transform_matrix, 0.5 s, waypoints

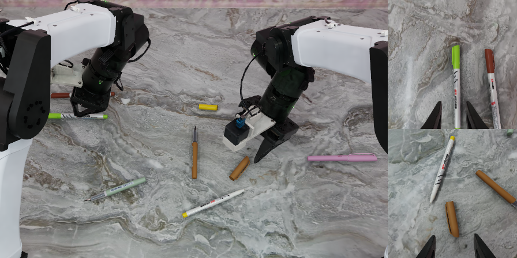R 277 -94 54, -35 36 -86, 73 69 0, 45. L 380 249 49, -3 53 -85, 100 0 -3, 28. Camera -111 0 724, 54 2 -84, 2 -100 -1
right matrix: -0.591 0.727 -0.348 0.277 0.630 0.686 0.364 -0.094 0.504 -0.004 -0.864 0.054; gripper: 0.045
left matrix: 0.018 0.999 -0.028 0.380 0.849 0.000 0.528 0.249 0.528 -0.033 -0.849 0.049; gripper: 0.028

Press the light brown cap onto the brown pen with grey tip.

right matrix: -0.597 0.722 -0.349 0.278 0.625 0.692 0.361 -0.093 0.502 -0.003 -0.865 0.054
left matrix: 0.010 1.000 -0.008 0.383 0.858 -0.004 0.514 0.245 0.514 -0.012 -0.858 0.059; gripper: 0.029
